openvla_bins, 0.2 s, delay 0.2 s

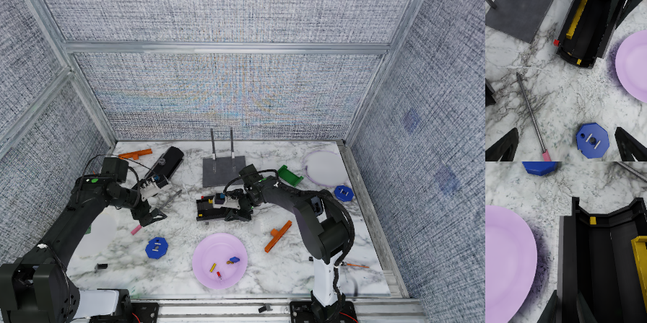R -57 202 904, -68 55 48, -13 -74 66, 18. L -280 145 814, 47 31 83, 50 68 -54, 94. Camera 887, 1 -65 -76

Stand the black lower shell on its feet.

128 128 128 128 128 128 0 128 128 128 128 128 128 255
